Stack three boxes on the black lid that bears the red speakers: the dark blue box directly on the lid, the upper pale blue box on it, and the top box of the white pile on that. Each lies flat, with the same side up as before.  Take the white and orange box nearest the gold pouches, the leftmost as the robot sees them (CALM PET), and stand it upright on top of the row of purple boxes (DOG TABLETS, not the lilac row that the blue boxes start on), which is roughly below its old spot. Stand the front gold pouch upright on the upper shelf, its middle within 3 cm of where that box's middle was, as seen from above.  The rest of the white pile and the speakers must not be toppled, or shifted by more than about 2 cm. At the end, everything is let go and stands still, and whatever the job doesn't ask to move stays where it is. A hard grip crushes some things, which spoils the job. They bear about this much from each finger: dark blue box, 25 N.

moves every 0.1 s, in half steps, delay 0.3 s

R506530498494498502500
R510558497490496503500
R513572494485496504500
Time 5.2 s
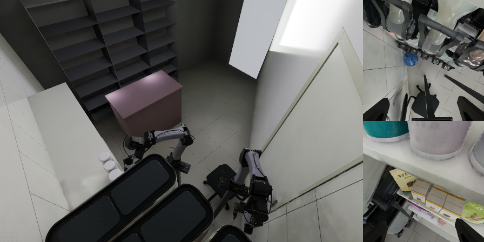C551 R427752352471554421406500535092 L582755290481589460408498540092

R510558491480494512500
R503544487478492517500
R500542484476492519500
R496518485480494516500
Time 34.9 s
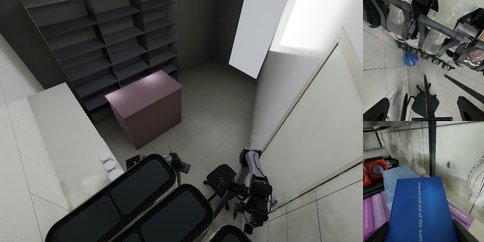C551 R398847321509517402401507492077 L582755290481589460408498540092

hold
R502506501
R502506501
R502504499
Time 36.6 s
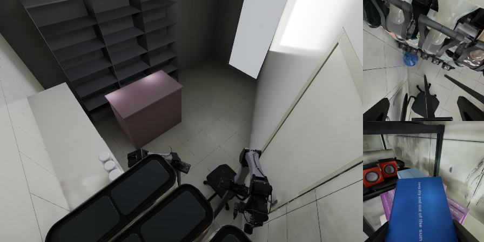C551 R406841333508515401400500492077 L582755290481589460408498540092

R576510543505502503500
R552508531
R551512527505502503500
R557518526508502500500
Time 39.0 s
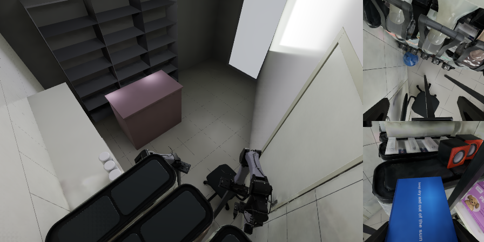C551 R464849339534539414408495461077 L582755290481589460408498540092

R524502437512490499500
R531512440510492497500
R528518451510498497500
R529526455509500495500
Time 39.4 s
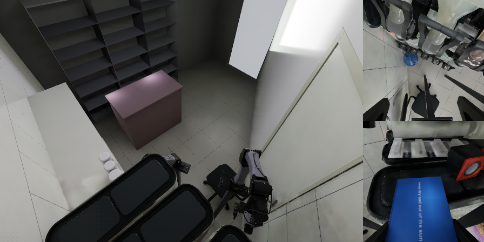C551 R469848328544542420413496450077 L582755290481589460408498540092

R523528465509502495500
R520532474509504495500
R517532481509504495500
R518532483507504496500
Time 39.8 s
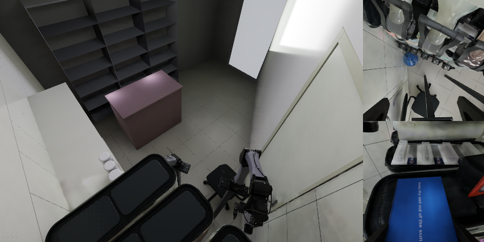C551 R475848321549543424416497445077 L582755290481589460408498540092

R517530485505502496500
R513528486505502496500
R510526485
R510528485
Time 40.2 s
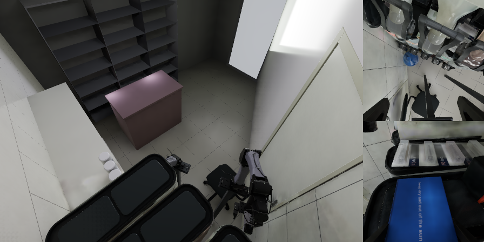C551 R478849318550544425417500445077 L582755290481589460408498540092

R513530488501504498500
R508528492
R504524493
R500520494
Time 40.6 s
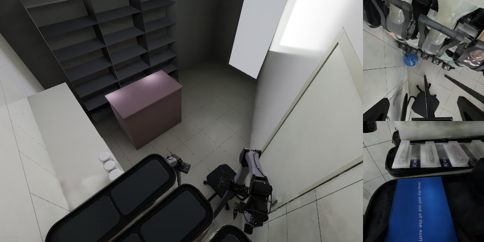C551 R480850317551544426417501444077 L582755290481589460408498540092

R501520496
R504522499
R504522499
R502518499
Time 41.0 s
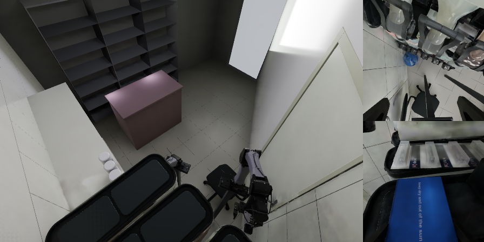C551 R480851316550543425417501445077 L582755290481589460408498540092

R499510496
R496502495
hold
hold
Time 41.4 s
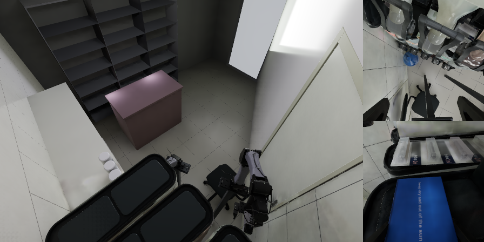C551 R481853316550544425416503445077 L582755290481589460408498540092

hold
hold
hold
hold
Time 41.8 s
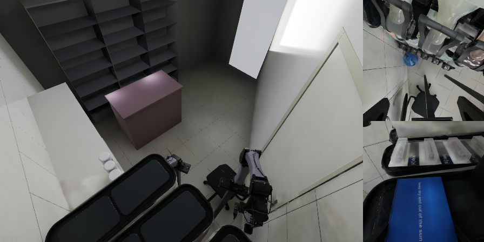C551 R481853315549544425416502446077 L582755290481589460408498540092

R501502502500500500515
R501502502500498500515
R501502502500498500509
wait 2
R503500503
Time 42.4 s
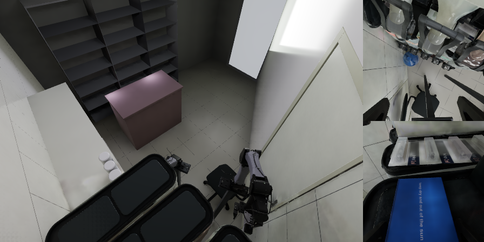C551 R481854315549544425416502446091 L582755290481589460408498540092

R503500503
R503500503
R503500503
hold
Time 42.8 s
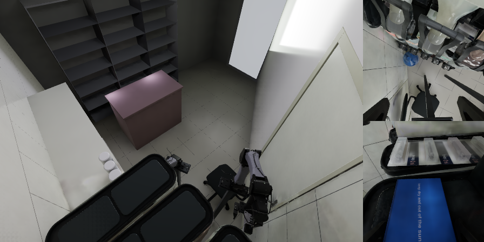C551 R481854315549544425416501446091 L582755290481589460408498540092

hold
hold
R497486511
R493474521499500498500
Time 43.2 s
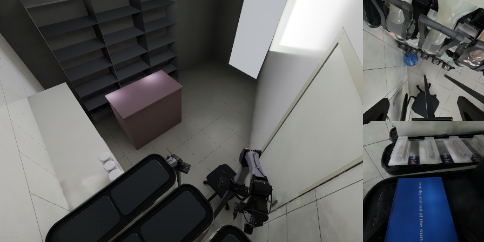C551 R481854316550544425416502445091 L582755290481589460408498540092

R495468526499498496500
R490460524
R489464520495498497500
R494468522
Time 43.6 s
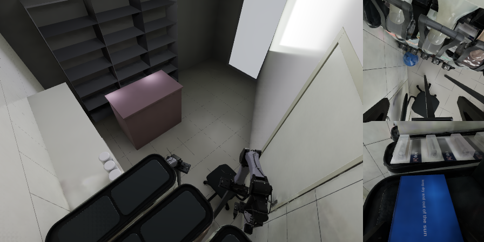C551 R481854318550545426416504445091 L582755290481589460408498540092

R494472522
R494470522
R491470521
R492468523495500497500
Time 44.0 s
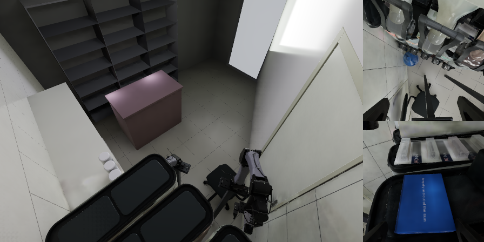C551 R479851321550545426416504446091 L582755290481589460408498540092

R488468532495504497500
R486464541495508495500
R475460553484514496500
R466456559476520496500
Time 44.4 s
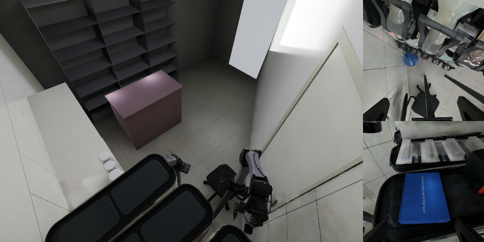C551 R477848324550544425416504446091 L582755290481589460408498540092

R452462559471526491500
R437466551464526491500
R423474521464520496500
R424480502468514496500
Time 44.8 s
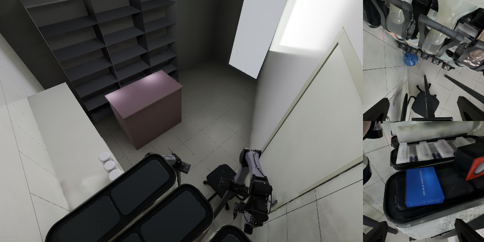C551 R472845333542540419410506456091 L582755290481589460408498540092

R419478485471510500500
R444480486477506500500
R442484487482506495500
R435488483483504492500
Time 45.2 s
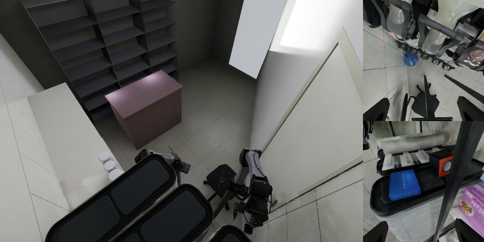C551 R459843337531527409405503469091 L582755290481589460408498540092

R419490477483504492500
R412492474485504492500
R418494475487504491500
R420496474489504489500
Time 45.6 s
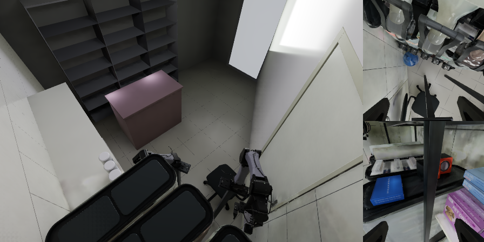C551 R448842334528519406404499471091 L582755290481589460408498540092

R448496483491502490500
R445494482493502491500
R438494478494502493500
R421498468493502496500
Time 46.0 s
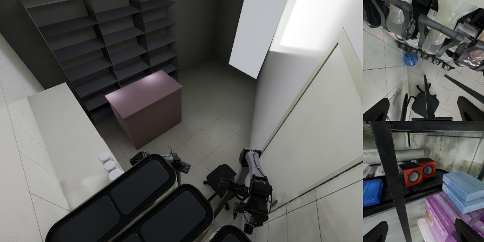C551 R434842329526513404403499474091 L582755290481589460408498540092

R442500477495502495500
R449500475496500493500
R450500468495498491500
R440500463496498493500
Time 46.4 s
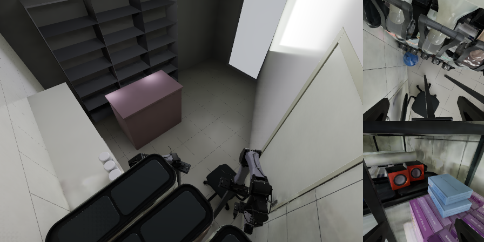C551 R423842324525510404403499475091 L582755290481589460408498540092

R454500469496498495500
R469500471498496492500
R480504472500496492500
R480508472500496492500
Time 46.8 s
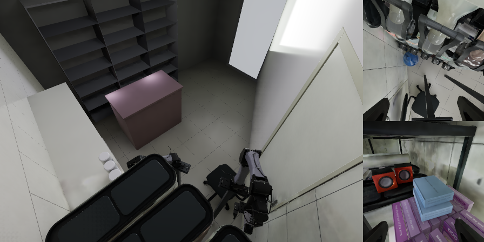C551 R414842321524508403403499476091 L582755290481589460408498540092

R485508477502496491500
R488510480501498489500
R491512484503498489500
R494514485503498489500
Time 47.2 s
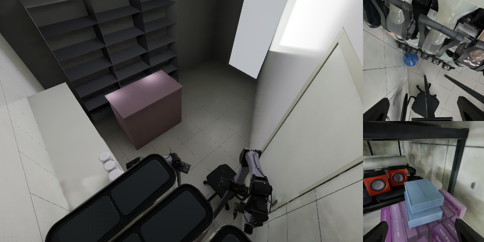C551 R409841317525506403403500475091 L582755290481589460408498540092

R492510486502498491500
R491510484502498491500
R496512487502498491500
R502512491502498491500
